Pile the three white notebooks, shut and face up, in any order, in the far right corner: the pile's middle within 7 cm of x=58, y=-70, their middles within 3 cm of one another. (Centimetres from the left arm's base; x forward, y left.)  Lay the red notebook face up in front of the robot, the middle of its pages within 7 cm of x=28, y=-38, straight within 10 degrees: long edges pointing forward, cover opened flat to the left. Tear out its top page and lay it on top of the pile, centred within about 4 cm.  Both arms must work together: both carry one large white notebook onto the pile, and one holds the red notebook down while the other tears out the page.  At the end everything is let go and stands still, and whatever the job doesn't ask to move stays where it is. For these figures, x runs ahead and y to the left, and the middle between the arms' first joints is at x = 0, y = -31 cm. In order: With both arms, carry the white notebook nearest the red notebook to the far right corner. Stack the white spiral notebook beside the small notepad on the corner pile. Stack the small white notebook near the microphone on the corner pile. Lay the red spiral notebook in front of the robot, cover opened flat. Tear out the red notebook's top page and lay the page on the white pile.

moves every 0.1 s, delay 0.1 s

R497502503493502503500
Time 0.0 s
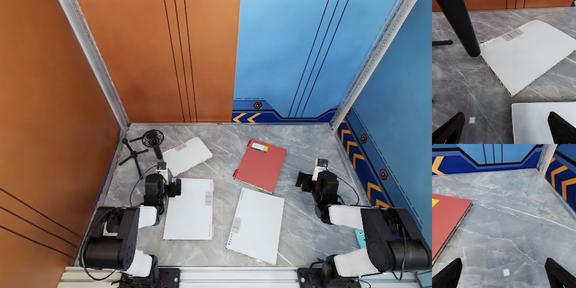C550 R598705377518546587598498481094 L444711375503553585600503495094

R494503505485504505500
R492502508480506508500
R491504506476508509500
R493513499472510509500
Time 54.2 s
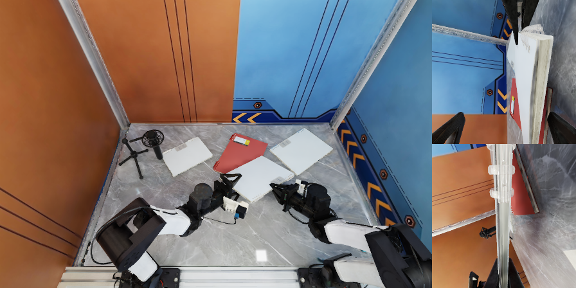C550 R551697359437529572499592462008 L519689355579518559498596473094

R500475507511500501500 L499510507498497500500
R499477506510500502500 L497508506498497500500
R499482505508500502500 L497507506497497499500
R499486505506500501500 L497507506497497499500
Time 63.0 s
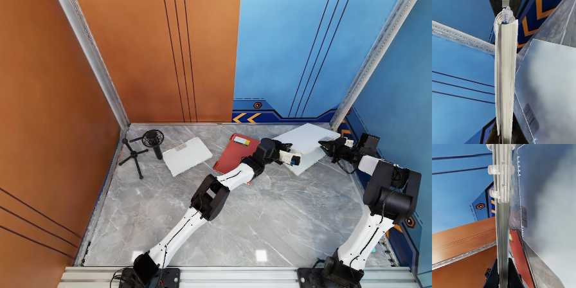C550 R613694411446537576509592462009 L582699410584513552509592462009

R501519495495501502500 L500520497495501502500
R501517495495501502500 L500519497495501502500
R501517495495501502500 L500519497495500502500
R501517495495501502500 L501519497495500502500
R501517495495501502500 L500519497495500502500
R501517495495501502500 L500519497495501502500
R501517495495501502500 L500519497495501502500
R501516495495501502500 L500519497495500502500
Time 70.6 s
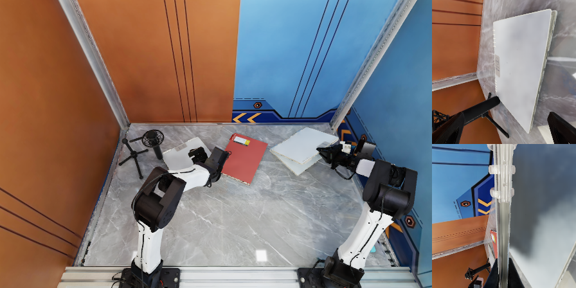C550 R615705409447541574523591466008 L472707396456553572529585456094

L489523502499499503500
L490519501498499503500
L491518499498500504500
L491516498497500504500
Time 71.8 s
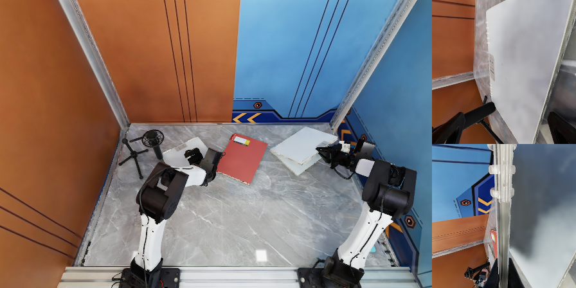C550 R614704410446541574524591467008 L466714402454552572529586457094

R502500500 L495504506497501502500
L495504506497501502500
L494504506497501502500
L493504506497501502500
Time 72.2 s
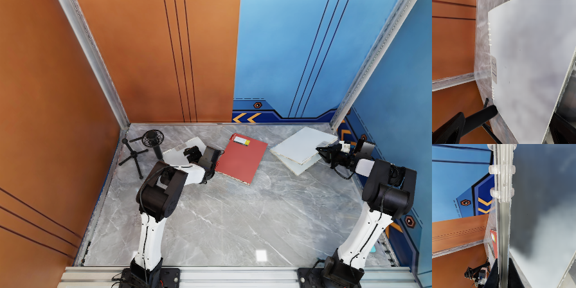C550 R614704410446541574524591467008 L465714404454552572529585457094

L494504503
L495504500
L495504499
L494504499
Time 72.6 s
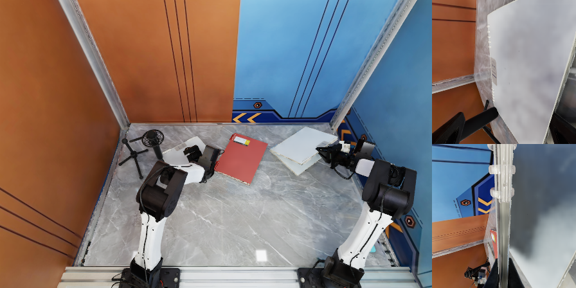C550 R614704410446541574524591467008 L465714405455552572529585456094

L494504499
L494504499
L494504499
L494504499
L494504499
L495503499
L495503499
L495503499
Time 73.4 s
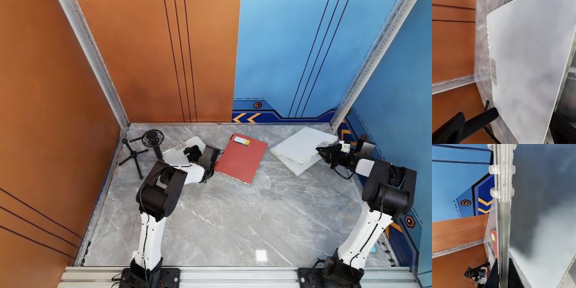C550 R614704410446541574524591467008 L465714405455553572528585455094

L495503499
L495503499
L496503499
L495503499
L496503499
L496503499
L497502499
L497502498
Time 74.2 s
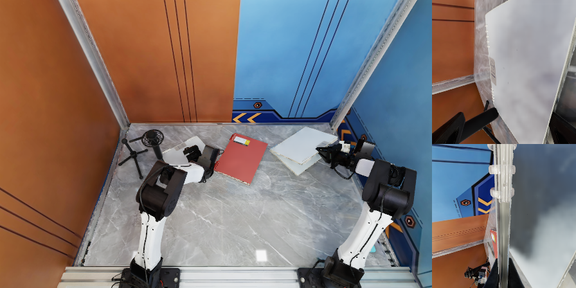C550 R614704410446541574524591467008 L465714405455553572528585455094

L498502498
L498502498
L498502498
L498502498
L498502498
L498502498
L497502498
L498501499
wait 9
R499501501498501499540 L496486504506499505460
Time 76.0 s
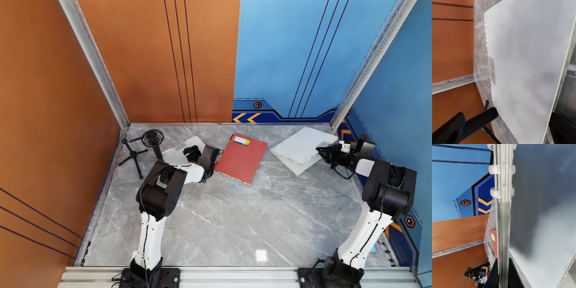C550 R614704410446541574524591467008 L464715405455553572527585455094

R499503502497501498540 L492471508512499509460
R498502501497500499540 L493468509514499508460
R495502501497499499540 L498470511514500505460
R494504501496498499539 L504474511513502503460
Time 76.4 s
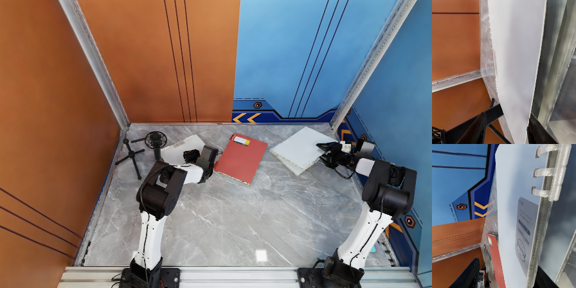C550 R615706410450544574526590464055 L461713406449547572521588457046

R493506501495498499520 L507477512512502501474
R493506501494498499505 L509482512510503499492
R492509500493499499500 L510488512507503499500
R492512499492499499500 L512489514507503499500
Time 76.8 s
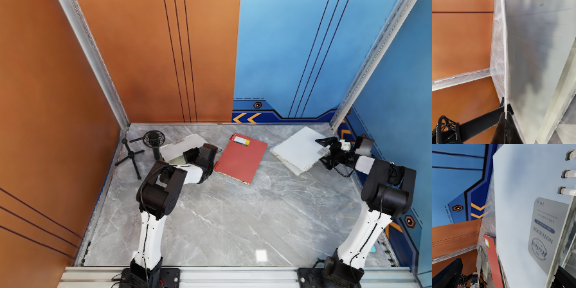C550 R615706411452548573529588462093 L460709408446539575517592464002

R492514499492499499500 L516486517506503498500
R491514499492498499500 L520484519506503498499
R496513493494498501500 L528482521505503497499
R500513486495498502500 L535482521505503497499
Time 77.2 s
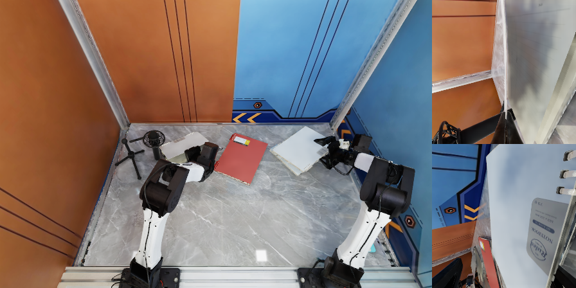C550 R615707412455554571533584457093 L461709412446538575516592465002

R503511481496498503500 L532482500505505497499
R504509478496498504500 L528484477505508496499
R505507476497498504500 L522486459504510496499
R501502480498498504500 L518480467504509496499
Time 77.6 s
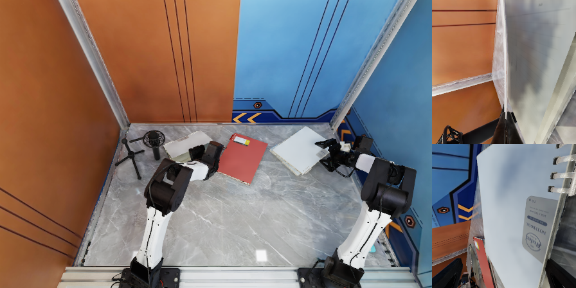C550 R618710409456557569535582454093 L465710411447537576516593466002

R499494479499497505500 L518479468503511496499
R499486477499497505500 L519480467504512495499
R501480474500497506500 L519480458504514495499
R500483477499497506500 L521480469504513495499
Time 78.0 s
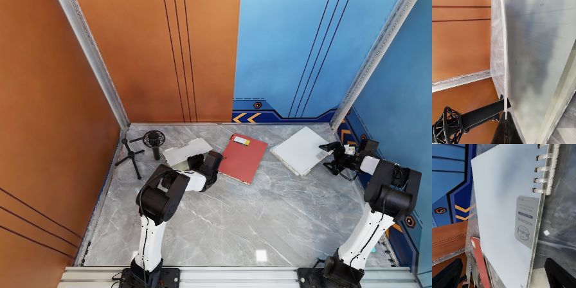C550 R621710406457558569536581454093 L465709401449538577514592464002

R484486474499492507500 L521480470505515495499
R469489471498488508500 L519480469505516494499
R459487467498484508500 L517480460505518494499
R463487473498487508500 L519479471505517494499
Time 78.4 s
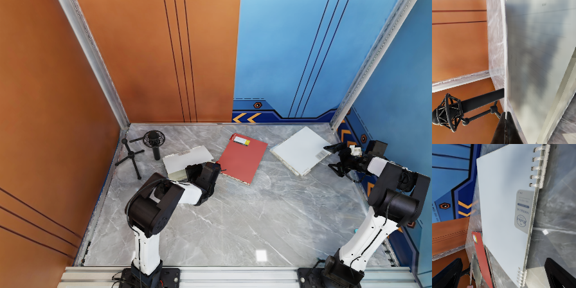C550 R622705400455558568538581455093 L465709387457539581510592461002

R461486473499486508500 L520479472505518494499
R459487470498485509500 L519480470506520493499
R455487466497483510500 L517479461506522493499
R462489471498486509500 L518479472506519493499
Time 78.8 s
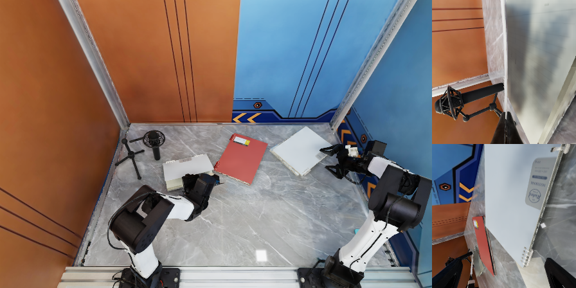C550 R615701394447558563542582460093 L464708375467541585506591459002

R460488470498485510500 L521479474506520494499
R458488468497484510500 L521479471507522493499
R455487466497483510500 L520480463507524493499
R451487465497482510500 L520479460506526492499
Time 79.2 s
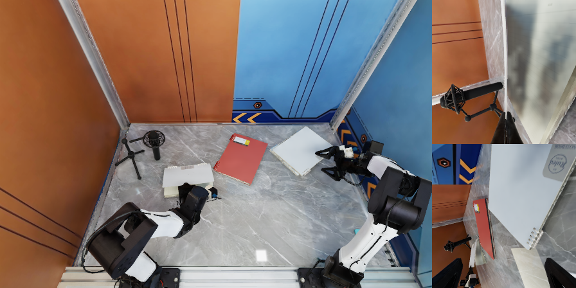C550 R608699389440557556546582465093 L464707366477541588500591458002

R449488464498481511500 L523478461506527492499
R454492467497483511500 L523481467505525493499
R452495467497482511500 L524486465504527495499
R450496466496481511500 L523492461502529497499
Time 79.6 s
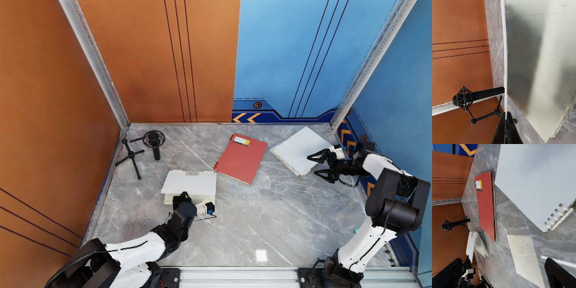C550 R596697382430556544550583474093 L465702352498538592496592462002

R457495470496484511500 L522495466501525497499
R455495469496484512500 L524495467499526498499
R454496468496483512500 L526495468497528499499
R460496471495486512500 L523498471497525499499
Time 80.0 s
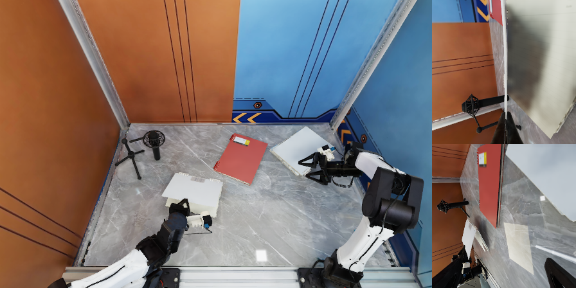C550 R586697377423555531553583485093 L467700343515537592489593464002

R457496469494485512500 L527497473498526498499
R456498468493484512500 L532500474498527499499
R461498471493487511500 L531500478498524499499
R464499472492488511500 L530493481500524497499
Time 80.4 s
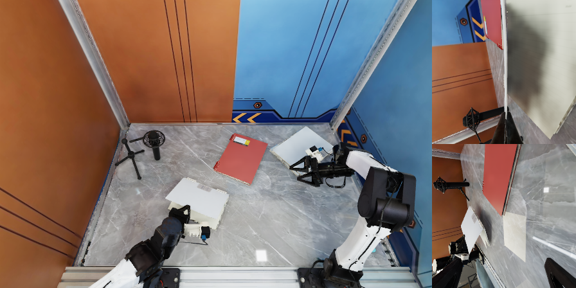C550 R575697371418554519554584496093 L470700337530541586481591463002

R470500474491490511500 L529489484501523495499
R470501474490490511500 L530483486502524493499
R468501474490490511500 L530479487503525492499
R468499475490490510500 L532475487506525491499
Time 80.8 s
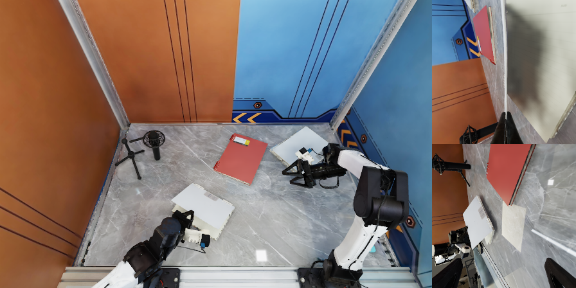C550 R567697367415552508553585503093 L473704334540547579473588461002

R469497476491491510500 L534470487508526489499
R469497476490491510500 L536465487510527487499
R470497476490491510500 L535463488512526485499
R464498473489488510500 L542458489513529484499
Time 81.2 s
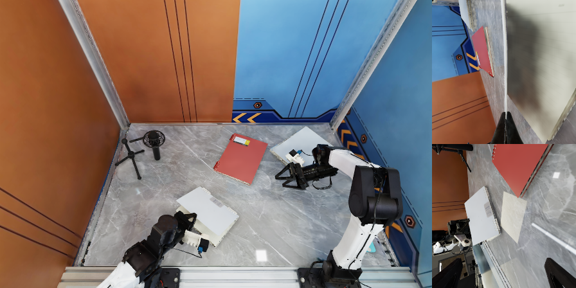C550 R560698363414551499551585509093 L476705332550549571468587462002

R458497470489485509500 L548455490514533483499
R464496474490488509500 L544458491513529484499
R466494474490488509500 L546454494514529484499
R469494476489490508500 L547448496516529483499
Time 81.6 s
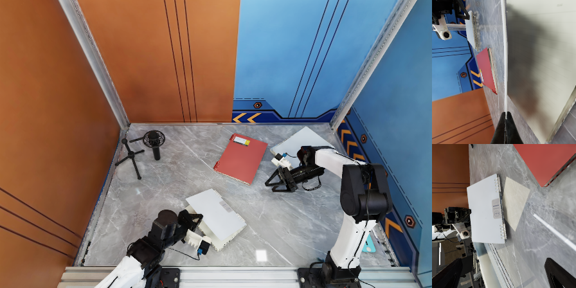C550 R548699357415550482547587518093 L483705331565547560465588467002

R470495477489490508500 L546447498516529483499
R476494480489494507500 L537448498516524484499
R480494481488495507500 L529452495516519485499
R483493483488496506500 L522457493514515488499
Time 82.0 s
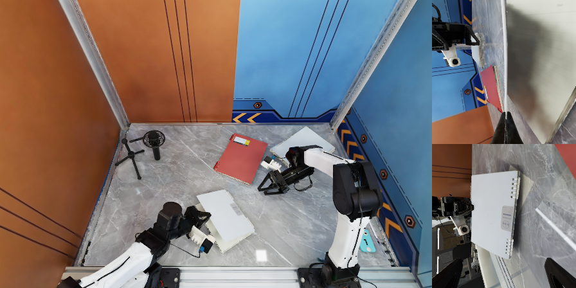C550 R541700353417548472542587524093 L490703332575545548464589472002

R483494483488496506500 L518464492512512490499
R483494482488497505500 L515469492510511492499
R485494483487498505500 L514472492509510493499
R487494485487499505500 L514474492508510493499
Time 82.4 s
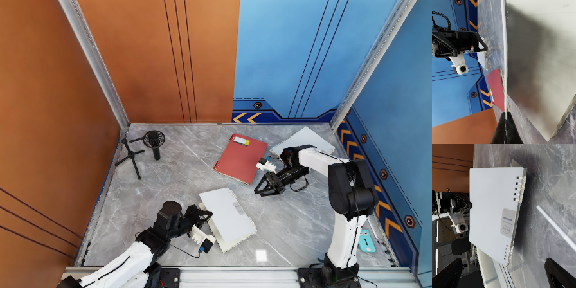C550 R537700351418548467540587528093 L491702332577543547464590476002

R487494486487499505500 L514475492507510493499
R487494485487498505500 L513476492507510493499
R488494486487499504500 L513477492507509494499
R491494487487500504500 L513476492506509493499
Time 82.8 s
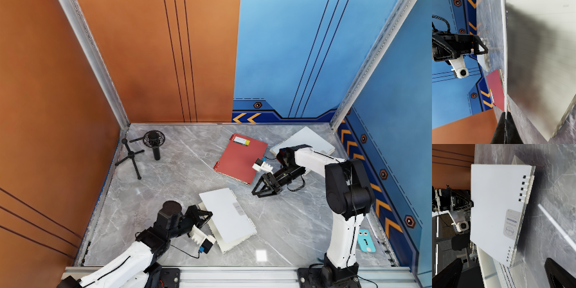C550 R534700350419547464538588529093 L491702331577543547463590477002

R494493488487502504500 L513476493506509493499
R495493489487502504500 L513475493506509493499
R495494490487503503500 L513476493506509493499
R495494490487503503500 L513476493506509492499
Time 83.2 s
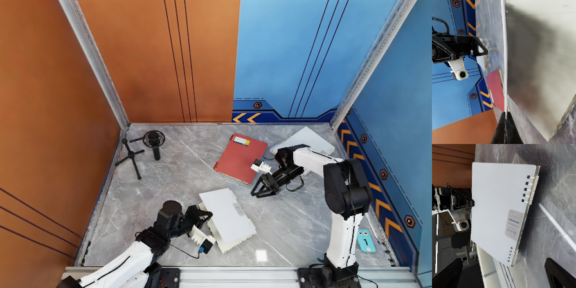C550 R533700349420547463537588530093 L491702331577544546463590477002

R495494490487503503500 L513476493506508492499
R495494490487503503500 L513475493507508492499
R495494490487503503500 L513475493507508492499
R495494490487503503500 L513476493506508492499
R496494490487503503500 L513476493506508492499
R496495490488502503500 L513476493506508492499
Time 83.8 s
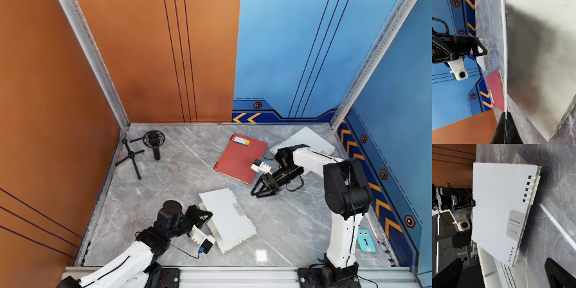C550 R533699349419545462537589528093 L491702331577544546462590477002

R498497492490502502500 L513476493506508492499
R498497493492502502500 L513476493506508492499
R498497494493502501500 L512476494506508492499
R499497494493501501500 L511479495506507493499
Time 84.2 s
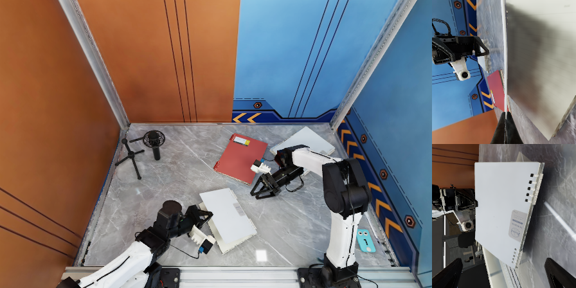C550 R533699348419543461536590525093 L492701331578542546463591478002

R499498494493501501500 L509484496504505495499
R499498494494501501500 L506489497503504496499
R499498495494501501500 L505491497502503497499
R498498495494501501500 L505491498502503497499
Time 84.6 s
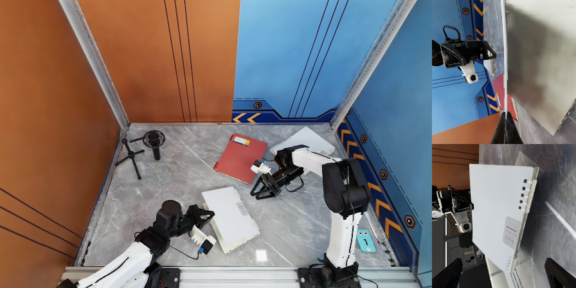C550 R533699348419543461536590524093 L493698330581539544465592482002

R498498495494501501500 L504491498502502497499
R499498495495501501500 L504492498502502497499
R499498496495501501500 L504492498502502497499
R499498496495501501500 L504493498502502497499
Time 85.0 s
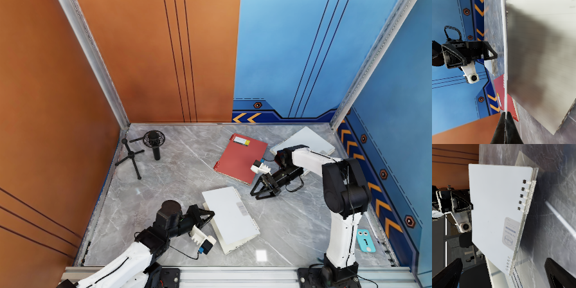C550 R533699348419543461536590524093 L493698330581539544466592482002

R499498496495501501500 L504493498502502498499
R499498496495501501500 L504493498502502498499
R499498496495501501500 L504493498502502498499
R499498496495501501500 L504493499502502498499
R499499497496501501500 L503493499502502498499
R499499497 L503494499501502498499
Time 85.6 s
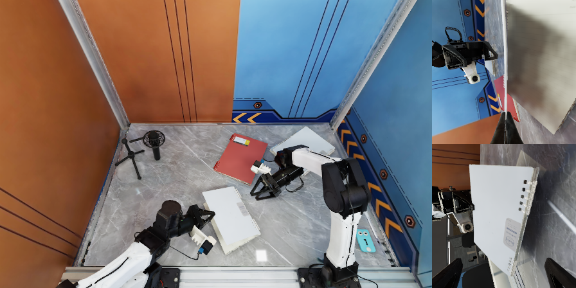C550 R532698347418541460536591521093 L493697330581538544466592483002

R500500498 L503494499501502498499
R500500498 L503494499501502498499
R500500498 L502494500
R500500498 L502495500
